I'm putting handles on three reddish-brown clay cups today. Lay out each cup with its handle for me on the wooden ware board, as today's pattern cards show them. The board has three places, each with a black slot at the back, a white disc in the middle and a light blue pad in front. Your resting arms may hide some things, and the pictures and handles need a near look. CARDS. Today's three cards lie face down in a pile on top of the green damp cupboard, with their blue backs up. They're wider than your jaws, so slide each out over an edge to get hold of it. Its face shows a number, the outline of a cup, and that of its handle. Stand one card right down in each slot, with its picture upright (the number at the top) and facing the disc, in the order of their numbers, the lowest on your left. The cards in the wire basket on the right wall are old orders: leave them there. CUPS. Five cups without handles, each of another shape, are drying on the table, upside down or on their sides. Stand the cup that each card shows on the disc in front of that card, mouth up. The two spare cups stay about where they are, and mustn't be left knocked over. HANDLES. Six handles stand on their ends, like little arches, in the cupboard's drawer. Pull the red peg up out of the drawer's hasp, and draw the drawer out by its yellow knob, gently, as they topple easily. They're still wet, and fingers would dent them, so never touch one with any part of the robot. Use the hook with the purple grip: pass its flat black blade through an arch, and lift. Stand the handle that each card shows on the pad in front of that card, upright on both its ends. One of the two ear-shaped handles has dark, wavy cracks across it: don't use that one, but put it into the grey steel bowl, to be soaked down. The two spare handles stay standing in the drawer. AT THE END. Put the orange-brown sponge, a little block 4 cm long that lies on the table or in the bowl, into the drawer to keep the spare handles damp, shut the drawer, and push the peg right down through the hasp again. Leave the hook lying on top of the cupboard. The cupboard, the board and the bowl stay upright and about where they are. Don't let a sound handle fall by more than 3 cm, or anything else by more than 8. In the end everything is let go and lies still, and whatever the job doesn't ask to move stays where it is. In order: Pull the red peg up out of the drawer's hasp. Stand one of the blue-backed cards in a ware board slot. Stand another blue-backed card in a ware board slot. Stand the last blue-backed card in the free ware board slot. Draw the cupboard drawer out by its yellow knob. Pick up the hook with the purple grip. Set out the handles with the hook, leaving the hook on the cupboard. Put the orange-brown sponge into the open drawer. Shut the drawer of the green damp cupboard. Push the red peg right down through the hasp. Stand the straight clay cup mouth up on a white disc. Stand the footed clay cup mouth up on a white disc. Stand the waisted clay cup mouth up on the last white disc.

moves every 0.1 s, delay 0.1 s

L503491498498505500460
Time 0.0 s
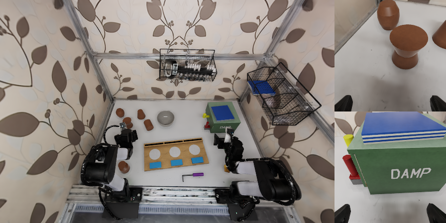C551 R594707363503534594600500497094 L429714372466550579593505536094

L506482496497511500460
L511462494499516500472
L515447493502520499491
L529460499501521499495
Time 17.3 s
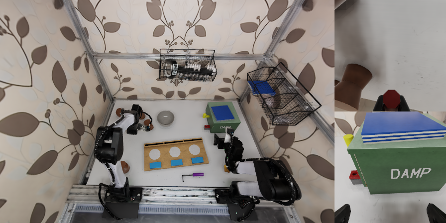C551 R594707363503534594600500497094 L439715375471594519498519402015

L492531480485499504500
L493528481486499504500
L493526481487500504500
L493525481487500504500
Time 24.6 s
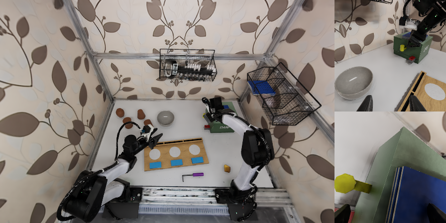C551 R584697399520575563582452532094 L491680354574508567567497426044

R501504497 L503479497509502496500
R501504497 L503480497508502496500
R501504497 L503482497508502497500
R501504497 L502485497506501497500
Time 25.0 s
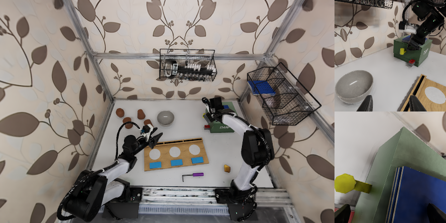C551 R584697399520575563582452532094 L491677354574504567567498426044

R501504497 L502490497504501498500
R501504497 L501494498
R501504497 L500497499
R501504497
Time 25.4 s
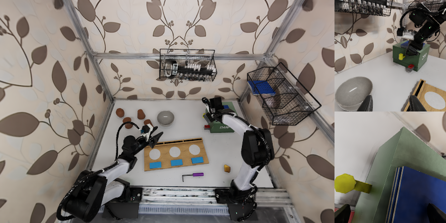C551 R584697399520575563582452532094 L492674353575499566566500425044

R501504497
R501504497
R501504497
R501504497
R501504497 L500502500
R501504497 L500502500
R501504497 L500502500
R501504497 L500502500
R501504497 L500502500
R501504497 L500502500
R501504497
R501504497
R501504497
R501504497
R501504497
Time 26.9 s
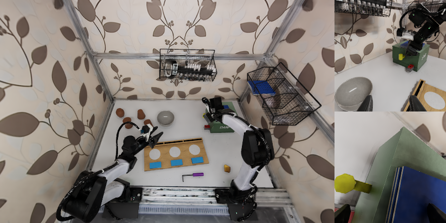C551 R584697399520575563582452532094 L492674353575500566566500425044

R501504497
R500504493
R499505489
R499505481
R499505474
R498505467
R497505462496500500500
R497505461496500500500
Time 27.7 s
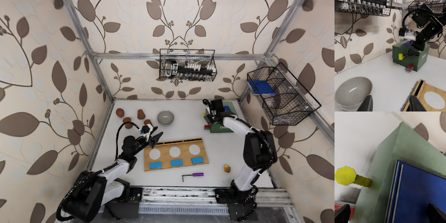C551 R585697396521574564582451530094 L492674353575500566566500425044

R496505461496500500500
R495498470498500501500
R495492478500500502500
R495484484502499503500
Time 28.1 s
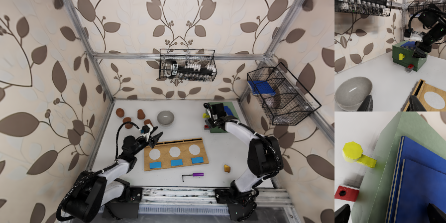C551 R586697388522574564582450529094 L492674353575500566566500425044

R494476487505499503500
R494472482505499503500
R494469480506499502500
R493469477508498502500
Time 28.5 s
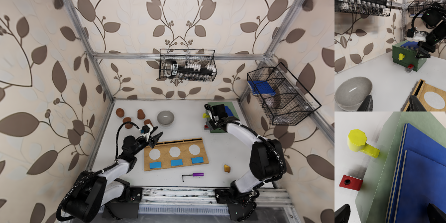C551 R586697383522577561582452531094 L492674353575500566566500425044

R492470478509498502500
R493472480509499502500
R493474488509499502500
R494475492510499502500
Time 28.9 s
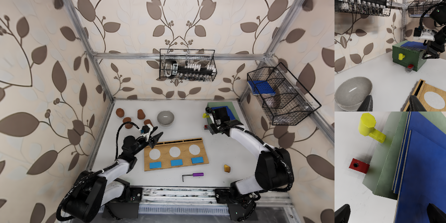C551 R586695375521577560582453532094 L492674353575500566566500425044

R495477493510499502500
R495477493510500502500
R494475495510500502500
R494475496511499501500
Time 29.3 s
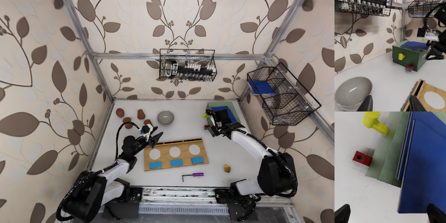C551 R586695371520578559583454532094 L492674353575500566566500425044

R495476496511499501500
R495477496510500501500
R495476500511500501500
R495476503511500501500
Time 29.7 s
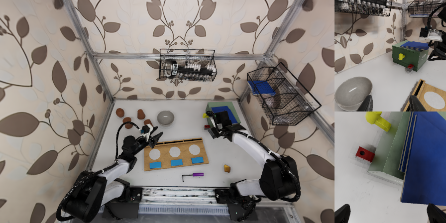C551 R586694368520578559582454532094 L492674353575500566566500425044

R495477504511500501500
R495476505511500501500
R495476505511499502500
R495476505511499502500
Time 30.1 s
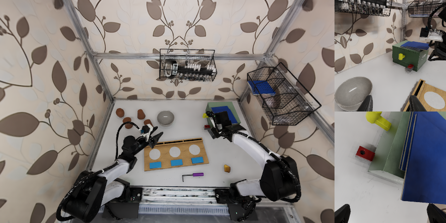C551 R585694368521578560582453532094 L492674353575500566566500425044

R496479506510499502500
R497485506507500501500
R498493505504500500500
R499498503
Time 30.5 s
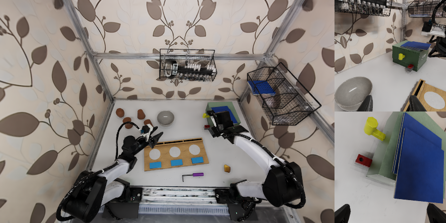C551 R585689369520573566583452529094 L492674353575500566566500425044

R499499502
hold
hold
hold
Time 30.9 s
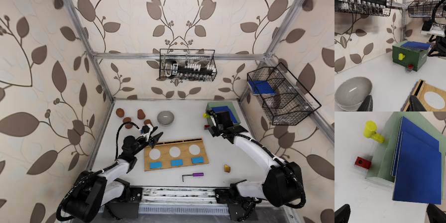C551 R584688369520572567583451528094 L492674353575500566566500425044

R501498505503495499479
R502495510507491498478
R505493509511486494488
R507489508515483492500
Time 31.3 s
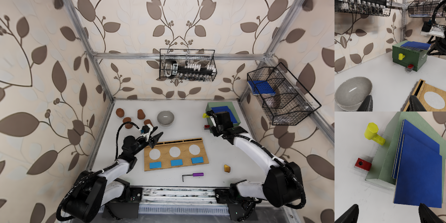C551 R584689370518570569581449530073 L492674353575500566566500425044

R509486506518480489500
R508484507520478488500
R507483507521478487500
R506482507521477486500
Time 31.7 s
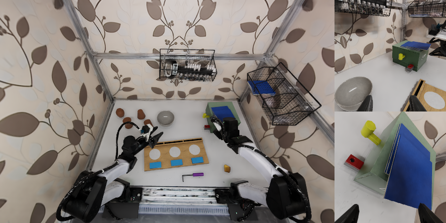C551 R589690369513559580570438534073 L492674353575500566566500425044

R505481506522476486500
R505480506522476486500
R504486506520475486500
R502492506519474486500
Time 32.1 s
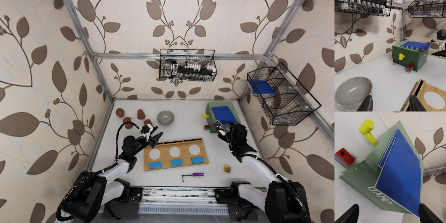C551 R595690369505545589556425535073 L492674353575500566566500425044

R501491504519474485500
R500490502520474485500
R500486500522473485500
R500484499523473485500
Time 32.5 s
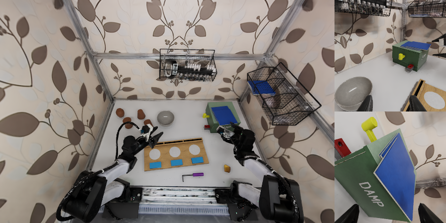C551 R600692368493533594540415533073 L492674353575500566566500425044

R500485497522473484500
R498486496522473484500
R500482497523473483500
R502480499524474482500
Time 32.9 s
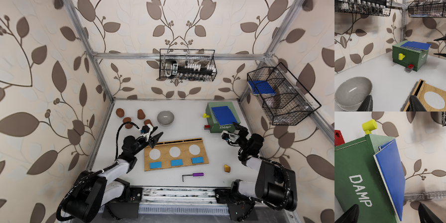C551 R605692368478520596524406525073 L492674353575500566566500425044

R501483500523475482500
R501484503523475482500
R498490509520478485500
R495496511515482488500
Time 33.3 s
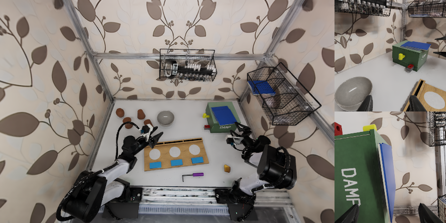C551 R608691370462507592509401512073 L492674353575500566566500425044

R494500511511487491500
R495500509509490493500
R495501509506492496500
R494502509504493497500
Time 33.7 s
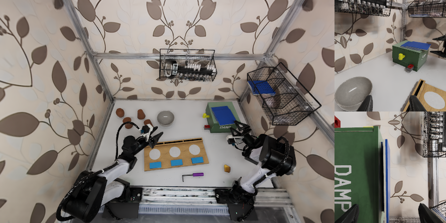C551 R608692373453502588501400502073 L492674353575500566566500425044

R494502508502494498500
R495503508501494499500
R495505508500495500500
R496506508499495500500
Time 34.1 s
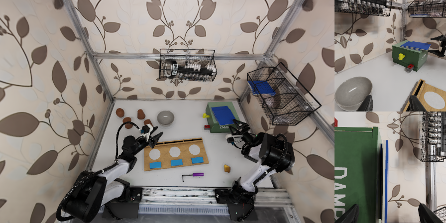C551 R607692376450500587499400499073 L492674353575500566566500425044

R496506505499496500500
R498505503499496500500
R498506502498497500500
R498506502498497500500
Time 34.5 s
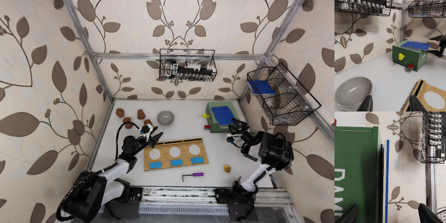C551 R607692377449499586498400498073 L492674353575500566566500425044

R498506501498497500500
R499506501498497501500
R499506501498498501500
R499505500
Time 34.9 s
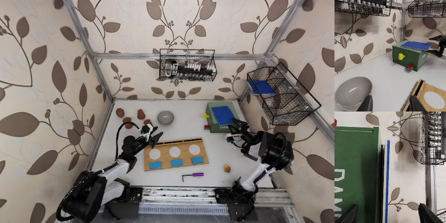C551 R606692378447500585498400498072 L492674353575500566566500425044

R499503500
hold
hold
hold
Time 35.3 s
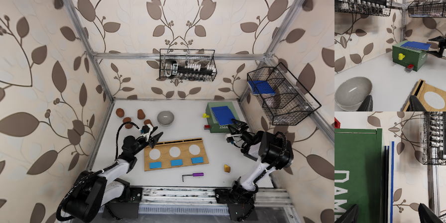C551 R606693378447500585499400500072 L492674353575500566566500425044

R500500500500500500460
R500500500500500500460
R500500500500500500460
R500500500500500500467
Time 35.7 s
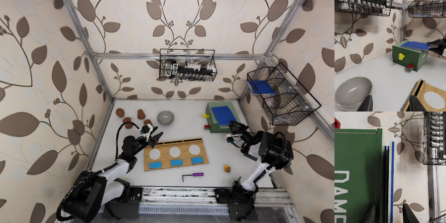C551 R606693378447500585499400500028 L492674353575500566566500425044

R500500500500500500477
hold
hold
hold
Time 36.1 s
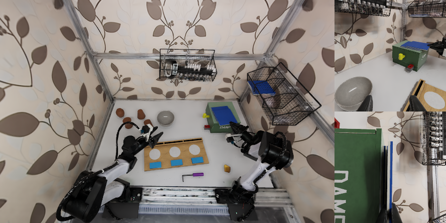C551 R606693378446500584499400499004 L492674353575500566566500425044

R500496496496502502497
R499491492493505505497
R487482489488504510497
R476474487486503514497
R465475490485501517497
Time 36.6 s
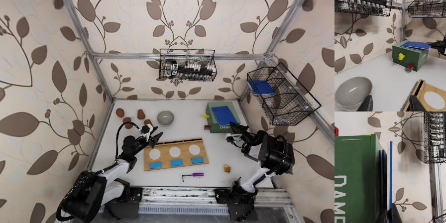C551 R604690376448503585503400506004 L492674353575500566566500425044

R463483492483501518497
R472494494484501516497
R473496495483501517497
R471492494483501518497
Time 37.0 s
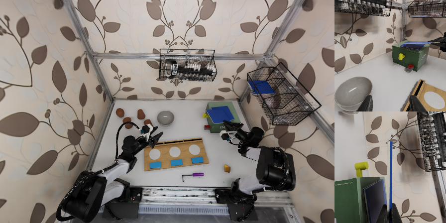C551 R591683373444507582516403519004 L492674353575500566566500425044

R468482496485500519497
R470473498487499519497
R477475499486500520497
R479477500485500521497
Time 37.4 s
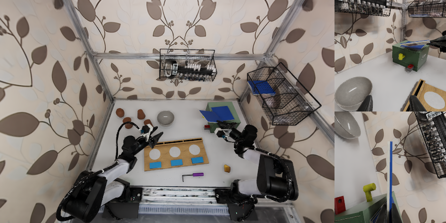C551 R579681372439510578530411535004 L492674353575500566566500425044

R480477499485499521497
R480477499486499521497
R480476499486499521497
R479474499487499521497
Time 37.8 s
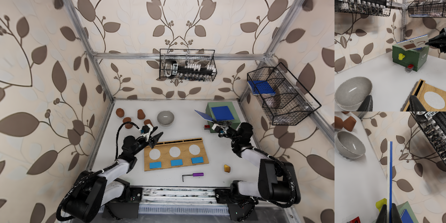C551 R570679371434512574544426551004 L492674353575500566566500425044

R479473498487499522497
R479471498487499522497
R479473501488499522497
R479474504488498522497
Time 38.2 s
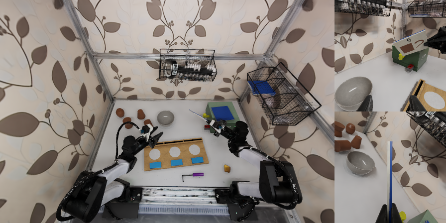C551 R562677370429512570555446564004 L492674353575500566566500425044

R479473504489498522497
R479473504489498522497
R487473503494500517497
R488472502496500515497
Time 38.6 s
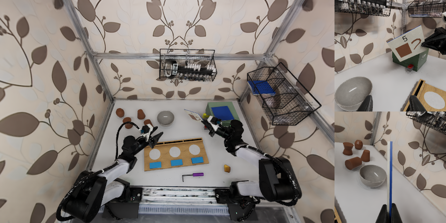C551 R554676369425511565560470574004 L492674353575500566566500425044

R490472501498499514497
R488472501499498514497
R490473501500498512497
R491473501502499510497
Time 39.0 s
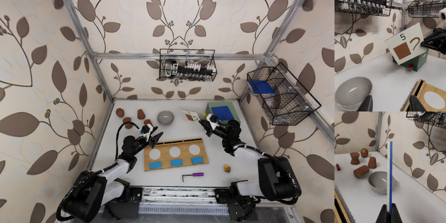C551 R550674369422509562561484578004 L492674353575500566566500425044

R492473501504499508497
R492474501505499507497
R493475501505499506497
R494476501505499506497
